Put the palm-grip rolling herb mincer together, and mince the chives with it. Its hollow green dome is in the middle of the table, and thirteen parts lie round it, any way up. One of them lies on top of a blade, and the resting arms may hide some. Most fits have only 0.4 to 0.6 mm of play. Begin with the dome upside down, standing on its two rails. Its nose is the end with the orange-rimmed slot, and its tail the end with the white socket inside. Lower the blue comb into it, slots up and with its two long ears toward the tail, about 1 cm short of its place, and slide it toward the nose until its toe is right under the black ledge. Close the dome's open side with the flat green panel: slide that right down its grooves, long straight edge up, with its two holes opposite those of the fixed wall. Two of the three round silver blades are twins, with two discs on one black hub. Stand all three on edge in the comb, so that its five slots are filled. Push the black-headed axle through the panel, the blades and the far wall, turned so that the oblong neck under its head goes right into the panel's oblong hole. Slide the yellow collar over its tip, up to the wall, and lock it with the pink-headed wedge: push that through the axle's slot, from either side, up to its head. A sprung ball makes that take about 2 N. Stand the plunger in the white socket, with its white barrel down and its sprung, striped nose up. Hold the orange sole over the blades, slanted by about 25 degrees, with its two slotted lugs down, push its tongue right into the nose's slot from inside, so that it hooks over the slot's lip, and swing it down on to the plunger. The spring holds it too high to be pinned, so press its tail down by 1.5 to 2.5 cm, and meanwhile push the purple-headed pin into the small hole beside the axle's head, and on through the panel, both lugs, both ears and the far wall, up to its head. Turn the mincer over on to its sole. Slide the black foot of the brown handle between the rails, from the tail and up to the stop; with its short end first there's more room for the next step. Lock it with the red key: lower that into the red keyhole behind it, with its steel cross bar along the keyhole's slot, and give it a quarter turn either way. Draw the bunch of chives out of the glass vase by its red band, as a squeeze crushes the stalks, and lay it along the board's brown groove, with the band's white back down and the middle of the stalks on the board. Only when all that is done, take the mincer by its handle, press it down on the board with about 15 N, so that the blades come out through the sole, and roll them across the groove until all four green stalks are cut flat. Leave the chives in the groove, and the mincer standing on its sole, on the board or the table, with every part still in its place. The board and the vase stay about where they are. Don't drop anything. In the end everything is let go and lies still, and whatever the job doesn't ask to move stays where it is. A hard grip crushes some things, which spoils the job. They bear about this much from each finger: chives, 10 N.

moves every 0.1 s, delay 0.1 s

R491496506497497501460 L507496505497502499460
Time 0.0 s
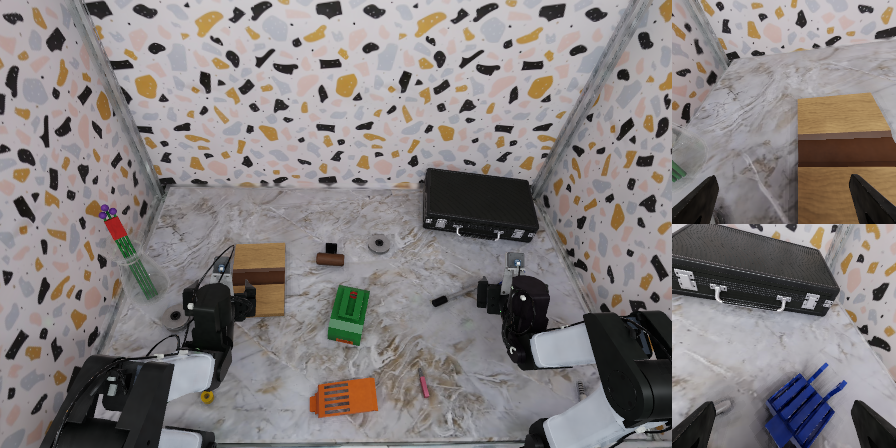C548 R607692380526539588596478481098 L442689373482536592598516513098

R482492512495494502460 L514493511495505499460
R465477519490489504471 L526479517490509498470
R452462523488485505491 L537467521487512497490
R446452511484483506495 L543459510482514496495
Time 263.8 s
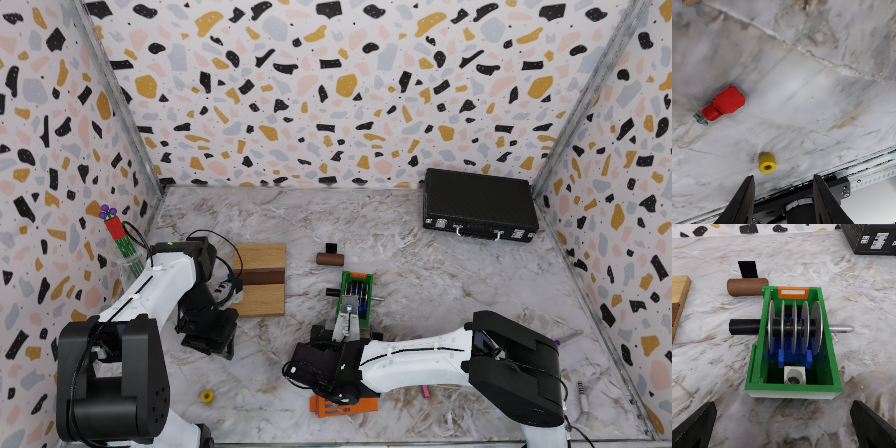C548 R513694351511549587599499488097 L447694332514598483596483479043

L477505461488477517500
L485504473491485512500
L491503480493491508500
L494503485494495505500
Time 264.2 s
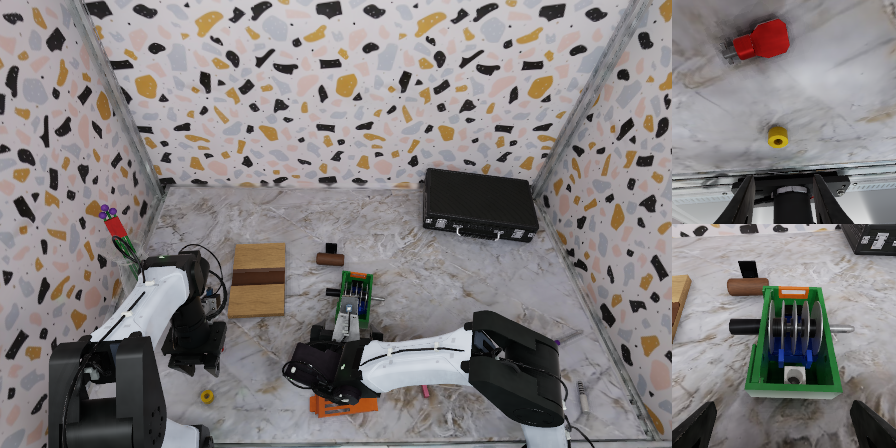C548 R513694351511549587599499489097 L442694324504597478600496502043

L495503485494497503500
L496503486494498502500
L497503486494499502500
L497502488495499502500
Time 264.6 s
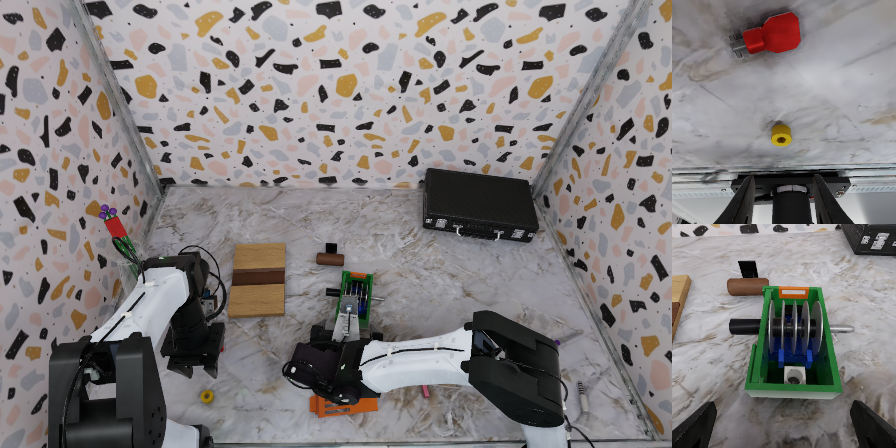C548 R513694351511549587599499489097 L441695323503597477600498504043

L498501492497499501500
L499500496
hold
hold
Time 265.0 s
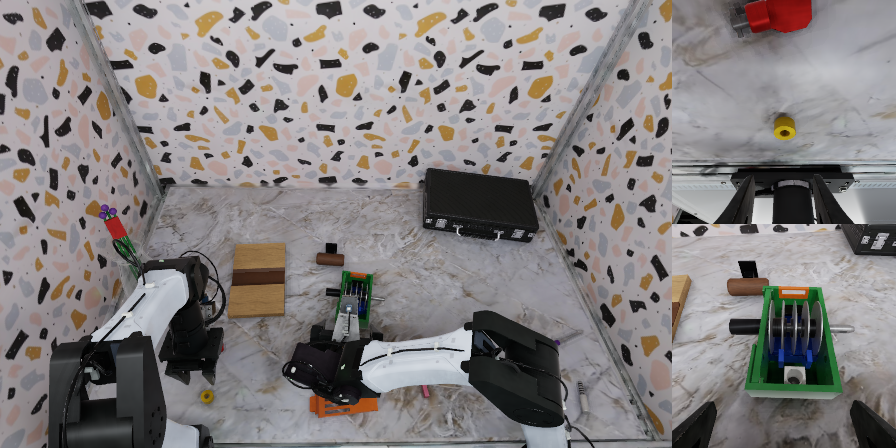C548 R513694351511549587599499489097 L441695321502596473600499505043

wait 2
L501507499500501500500
L502514499
L503522499501502500500
L502525503503502501500
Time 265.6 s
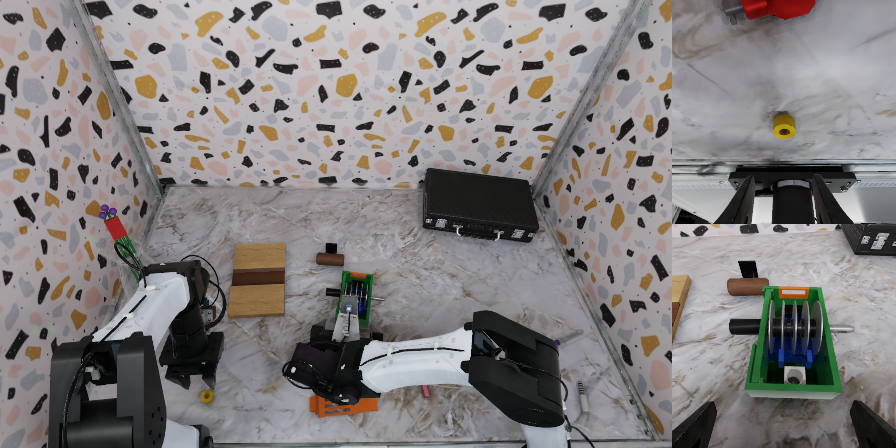C548 R513694351511549587599499489097 L441698318502596471600499505043

L502525506504502501500
L501518509504502501500
L501516509503502501500
L501515508
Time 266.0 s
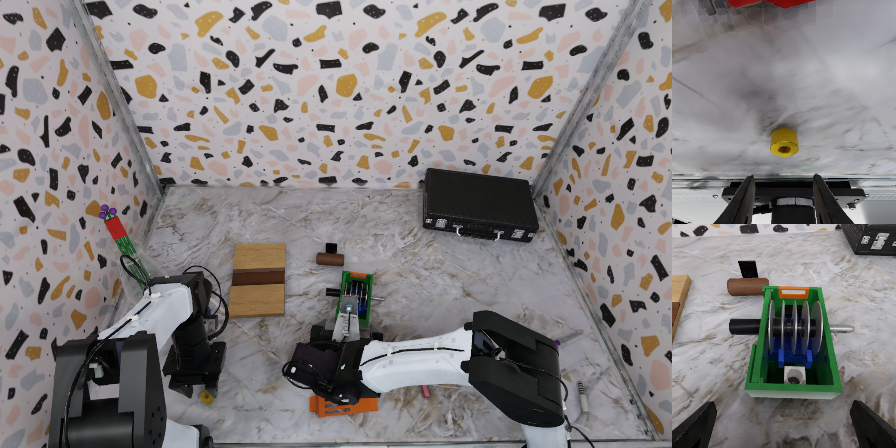C548 R513694351511549587599499489097 L441703317502596472600499505043

L501515505
L502514504
L502511505
L501511505
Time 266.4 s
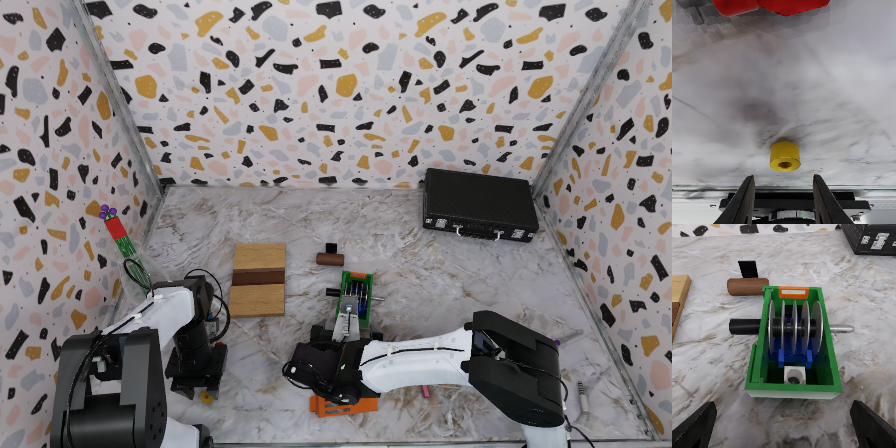C548 R513694351511549587599499489097 L441706317501596473600500504043

L501512504
L501512503
L501510503
L501507505
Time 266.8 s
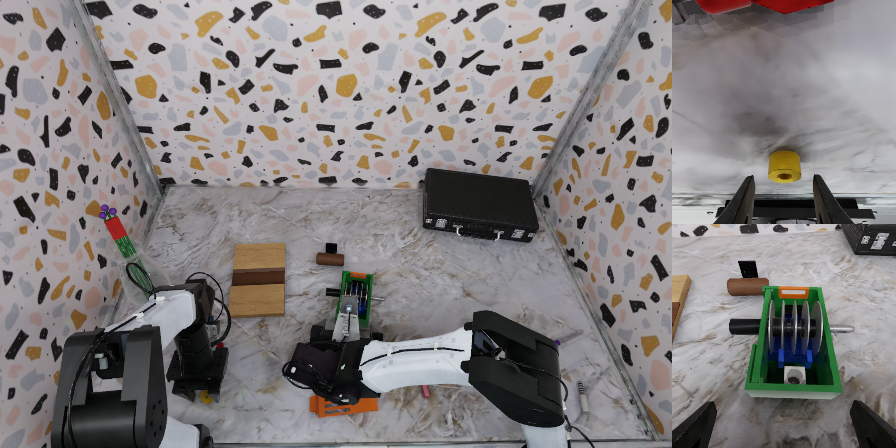C548 R513694351511549587599499489097 L441708317501596473600500504043

L501505505
L501505505
L501504504
L501504504
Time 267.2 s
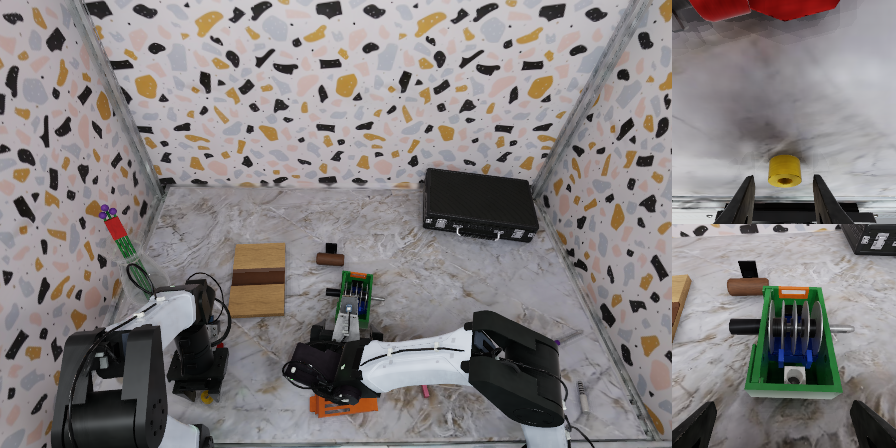C548 R513694351511549587599499489097 L441709317501596474600500504043

L501503503
L501502503
L500501502
hold
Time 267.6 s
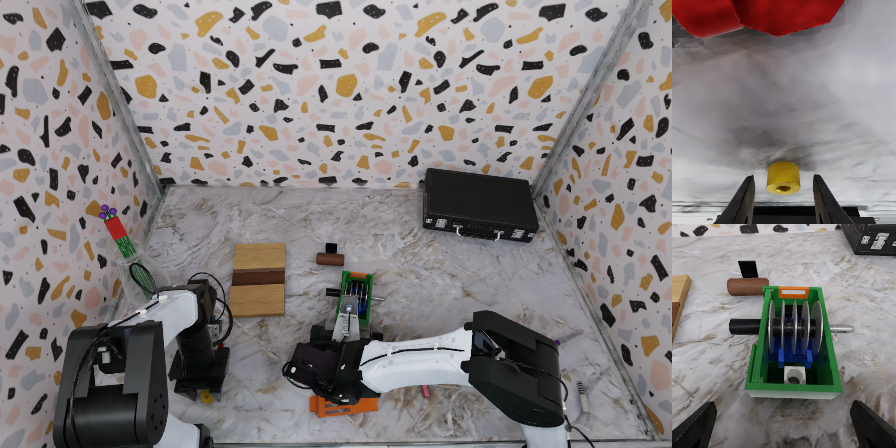C548 R513694351511549587599499489097 L441710318501596474600500503043

hold
hold
hold
L500500500500500499460
L500500500500500499460
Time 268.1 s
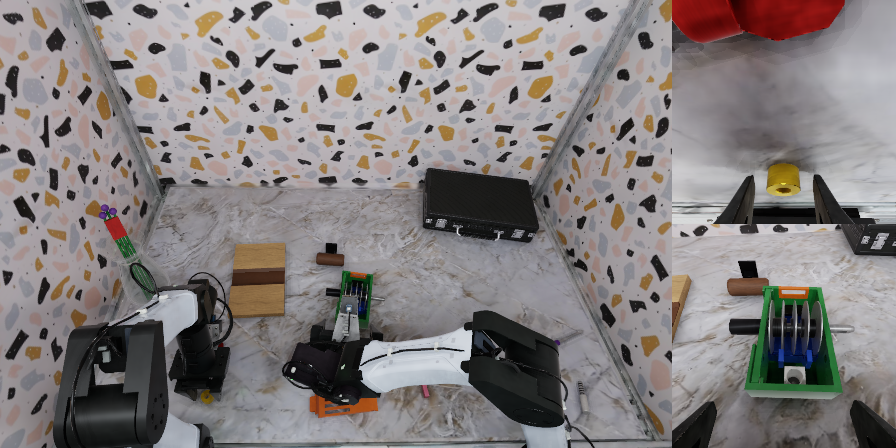C548 R513694351511549587599499489097 L441710318501596474600500503033

L500500500500500499477
L500500500500500500477
L501500500500500500477
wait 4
R499487500499500499495 L500488500
R498474501499501499495 L501477500
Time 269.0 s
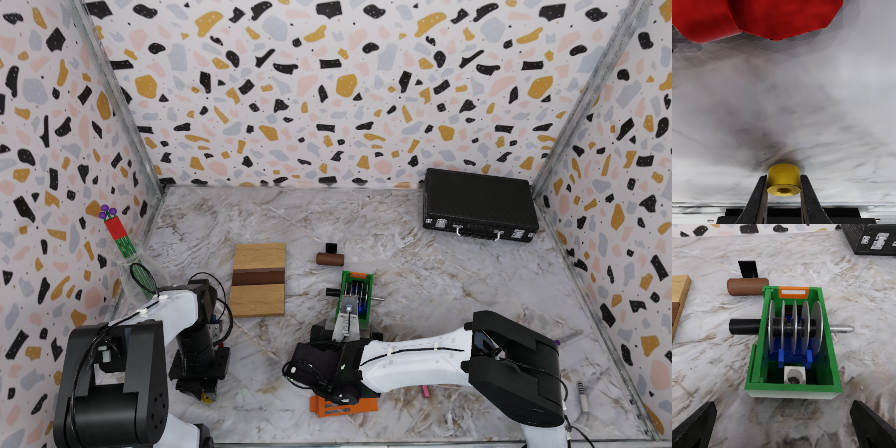C548 R513694351511549587599499489096 L441710318501596474600500503023

R498448503497499499490 L508464511504499497490
R499425505495497501490 L514455522509499495490
R504439511484489499490 L527460536514500490490
R508464516474480497490 L538470543516500486490
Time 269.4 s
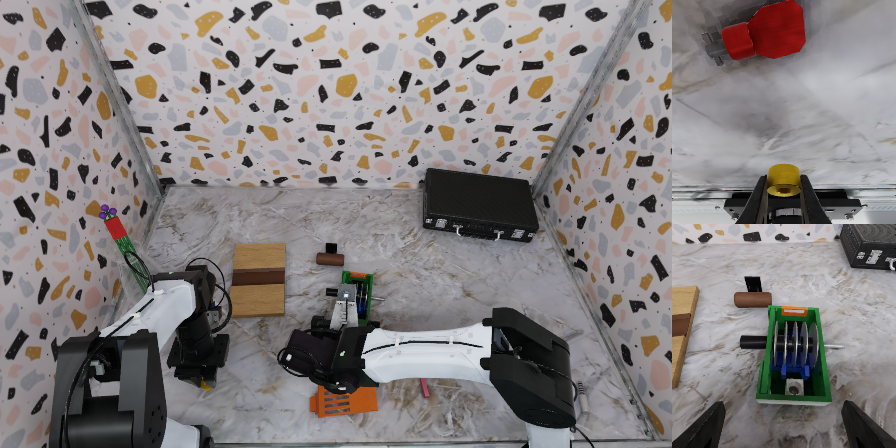C548 R512678353509552585600498491081 L444699325503598482600498502023

R505496517470468494490 L548475546517500483490
R496515513469458495490 L552475550518500481490
R484513507476448500490 L556472552519501479490
R475502504483443506490 L558469553520501477490
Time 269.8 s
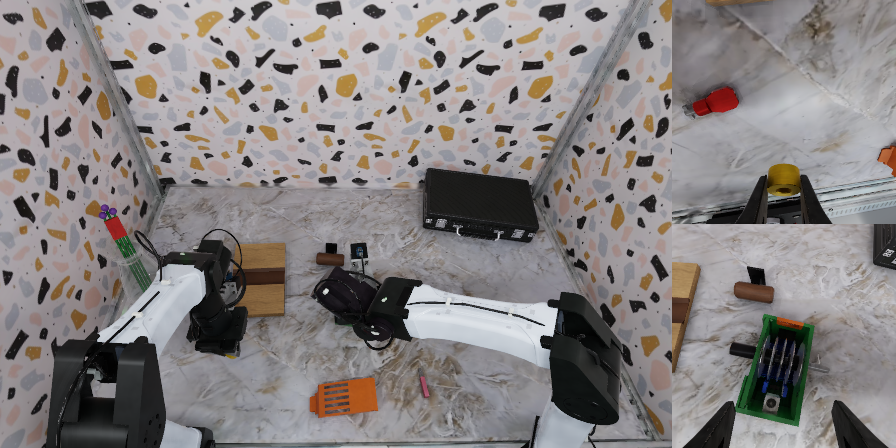C548 R519680360494576565598492519066 L457692338517598498598483497023

R471483503494440513490 L560464549519503476490
R468468503503439518490 L562460546519504475490
R471458501512440520490 L564455542518506475490
R474451500519441521491 L565452538517507474490
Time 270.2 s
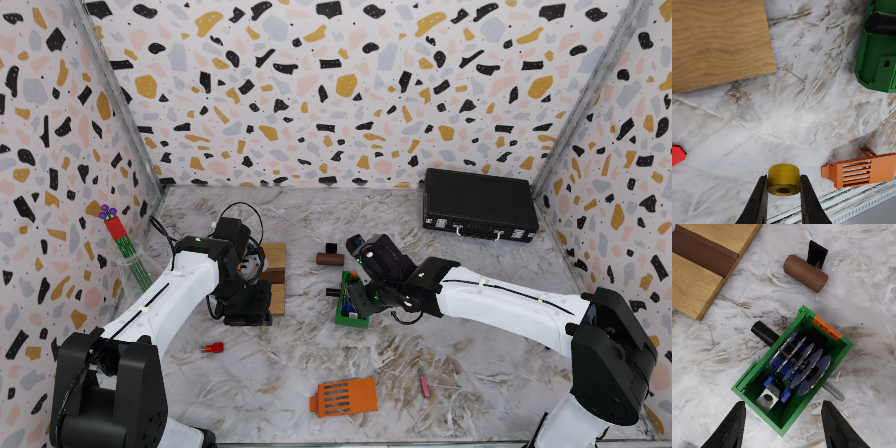C548 R518679364460579546578503563051 L474683350537592512593464488023

R479447497525444521495 L566448532516508474490
R484444495530447522500 L566445528516509473490
R489441491534450522500 L566441521515511473490
R494439489537453522500 L565438517514512472490
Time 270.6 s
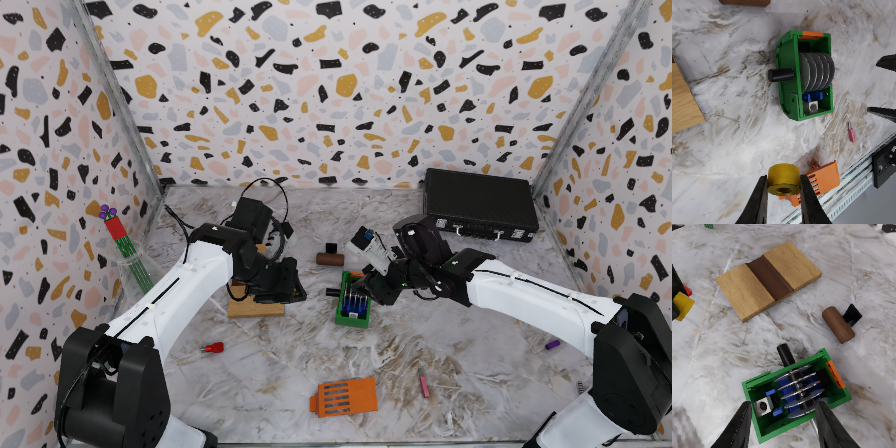C548 R517671365433566535546500589046 L489673356554582518583450477023

R499438485541456521500 L563436511513514473490
R503439482543458521500 L561435506513515473490
R507442478544461520500 L550443503511513477490
R510444476545463520500 L541450501510511480490
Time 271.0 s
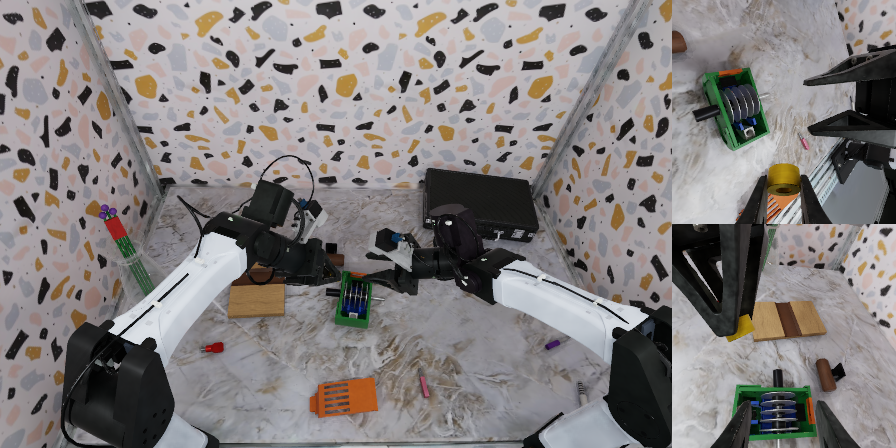C548 R520659364414544525514475596046 L506658358573567517567436462023

R509452476539469517500 L526464502507507486490
R507459477534474514500 L517473503506505489490
R502468481524481511500 L512479504505503492490
R499476485516486508500 L510481505506503493490
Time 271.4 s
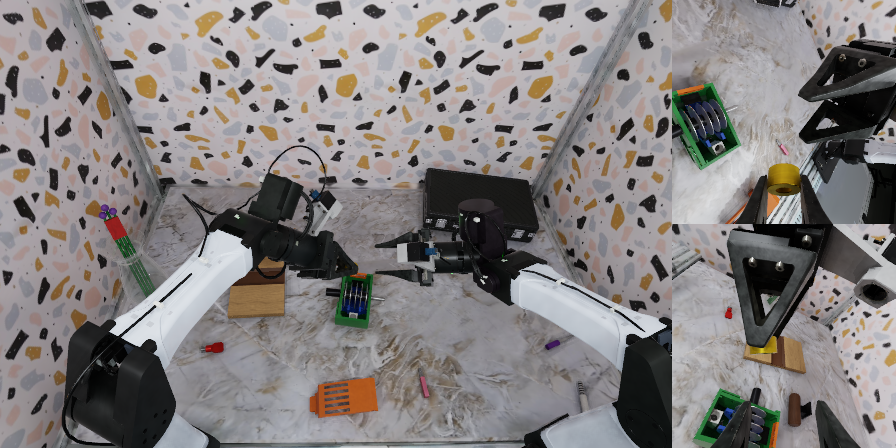C548 R524650361405527514497446584046 L512652357579559514559432457023

R498482488510490506500 L509482505506503494490
R499485491507493505500 L509482505506503494490
R499486492505494504500 L508484504505502495490
R500487493504495504500 L505489502504502496490
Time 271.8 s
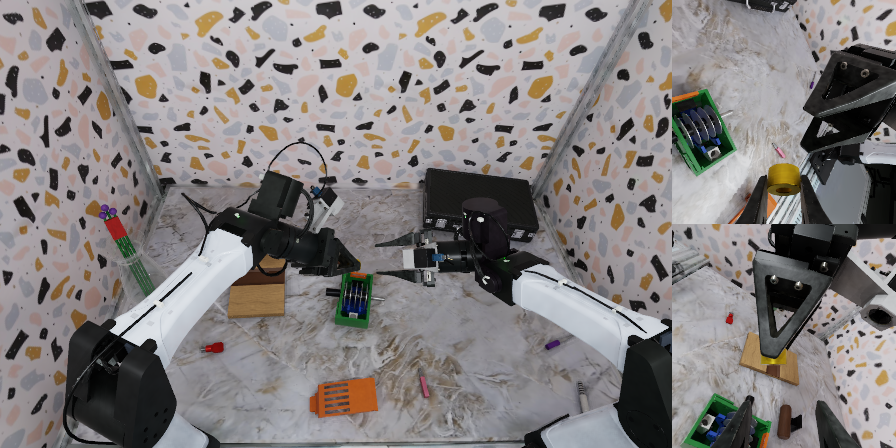C548 R524648359403523510494440580046 L513650358581556515556431455023

R500489494503496503500 L503494501502501498490
R500491496503497502500 L501498500
R500494498
R500497500
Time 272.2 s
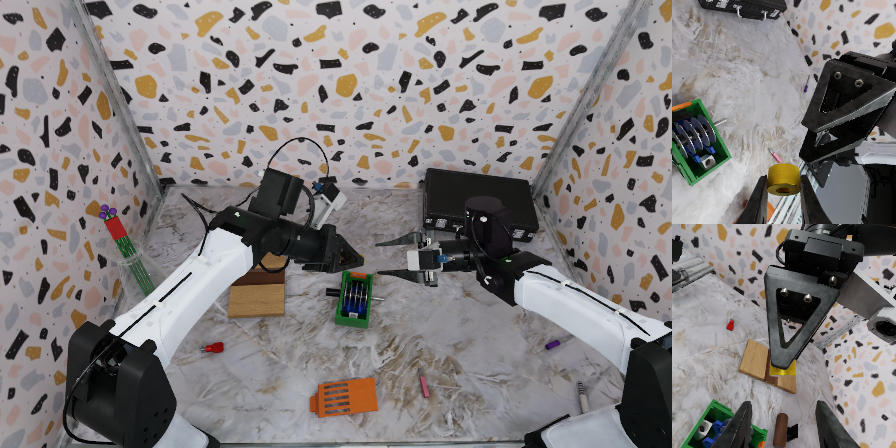C548 R524645357402520507492437577046 L515648358583554515554430452023

R500498501
R500498502
R500498502
R500498501
hold
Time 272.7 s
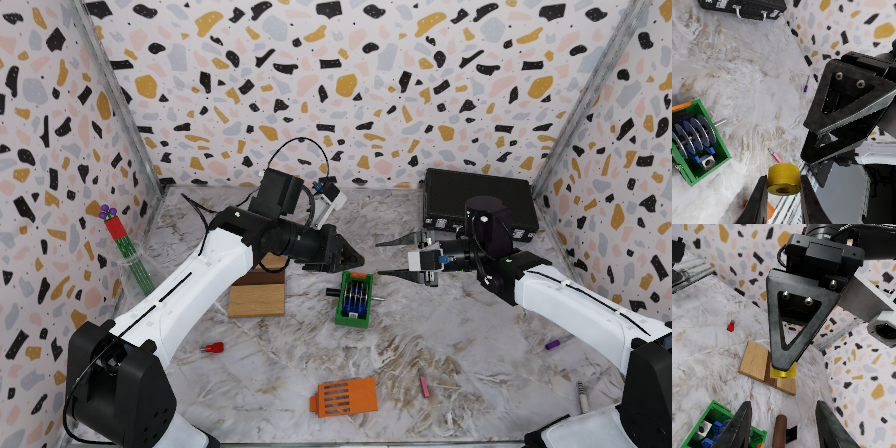C548 R524645357402520506492437577046 L515648358583554515554430452023

hold
hold
hold
hold
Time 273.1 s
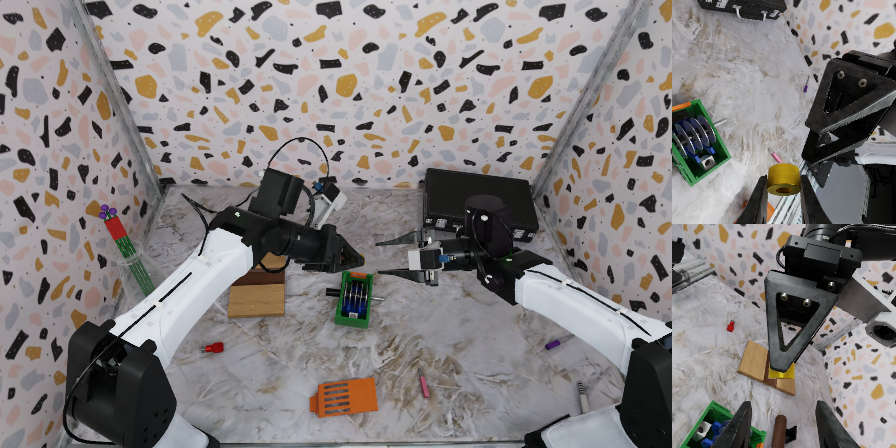C548 R524644357402520506492437577046 L515648358583554515554430452023

R493502500499500501500
R487502500499500502500
R487502500
R485506501
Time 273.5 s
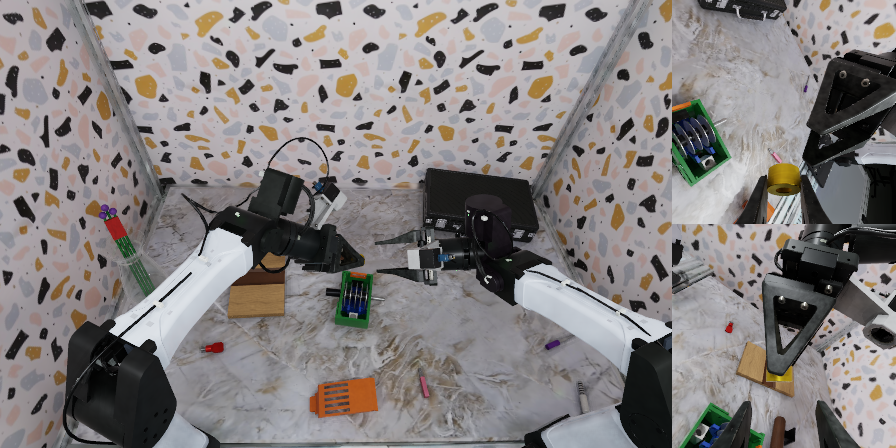C548 R523643357402519506493436577046 L515648358583554515554430452023

R486509503
R486512504
R487513505497501500500
R490512505
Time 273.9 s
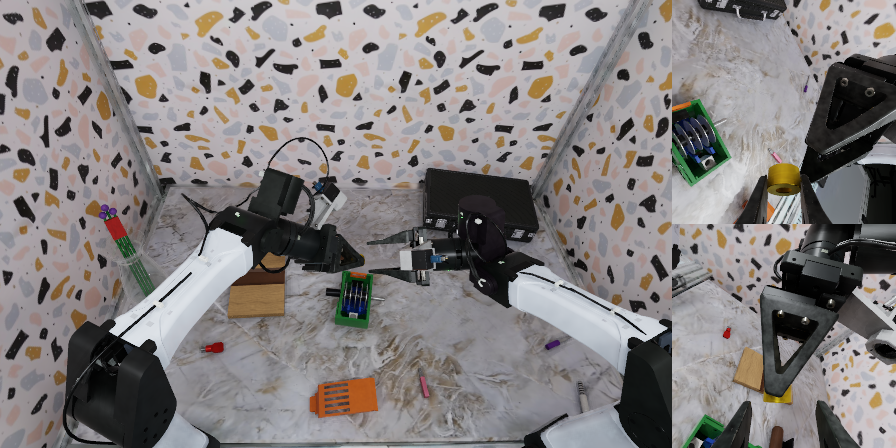C548 R519643357402518505493436576046 L515648358583554515554430452023

R490511505
R489510504
R488511504
R490510504
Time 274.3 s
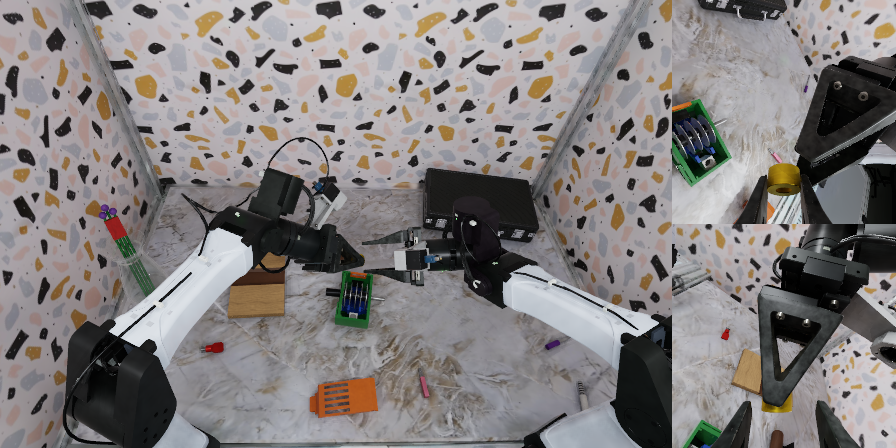C548 R517644357402517505493436576046 L515648358583554515554430452023

R493509504
R495507504
R496507504
R496507504
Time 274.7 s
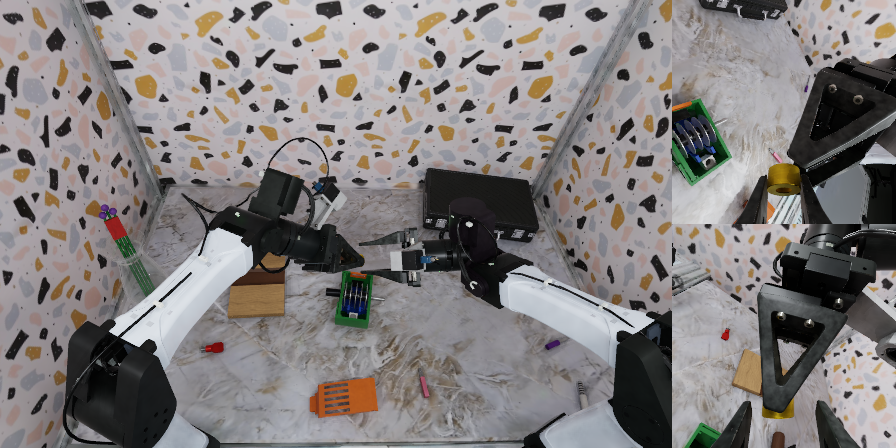C548 R516644357402517506493436577046 L515648358583554515554431452023

R496507504
R496507503
R497504501
R499502500
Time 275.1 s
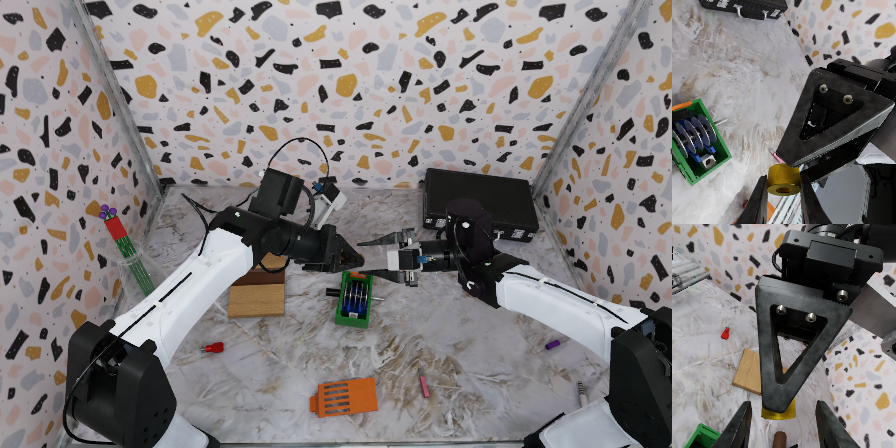C548 R515646358402518506493437577046 L515648358583554515554430452023

hold
hold
hold
R501502500
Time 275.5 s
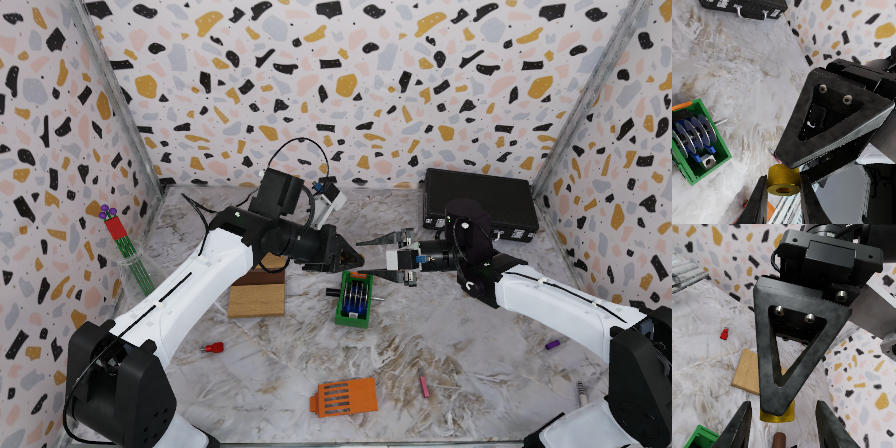C548 R515645358402517506494437577046 L515648358583554515554430452023

R501502500
R501502500
R501502499
R500502499
R500502499
R500502500500500500460
R500502499500500500460
R500501500500501500475
R500500501501501500478
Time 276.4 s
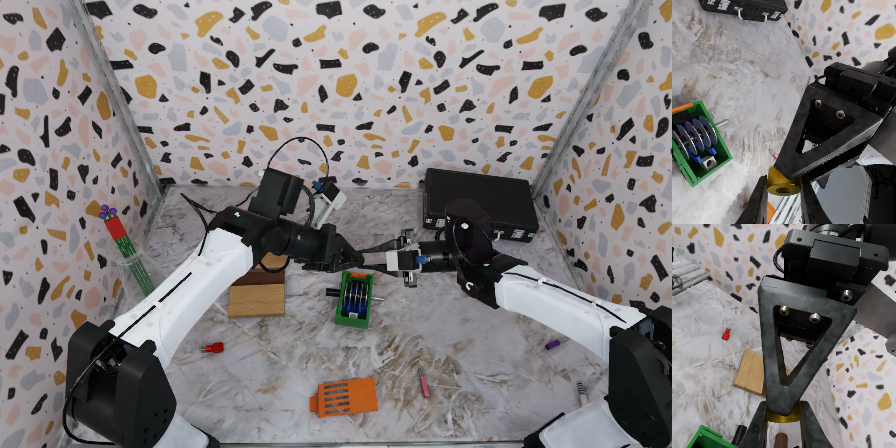C548 R515646358402517506493437578023 L515648359583554516554431452023

R500500501501501500478
R500500501501501500478
hold
hold
hold
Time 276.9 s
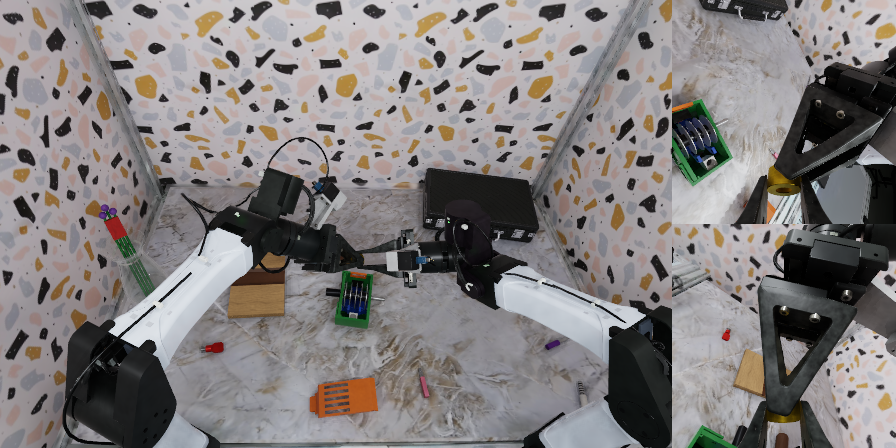C548 R515646358402517506493438578023 L515648359583554516554431452023

hold
L500500499499500500523
L500500499500500500523
L500500499500500500520
R500498498
